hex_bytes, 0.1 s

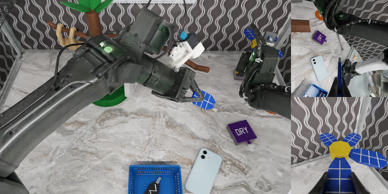R 384 543 553, 39 27 88, 92 -1 -40, 36. L 121 405 283, 83 56 -3, 43 -67 -60, 5. Camera 714, 1 82 57, 100 -1 0

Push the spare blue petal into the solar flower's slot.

80A7FC7FC8017D77E7FFF800800800800800800FFF
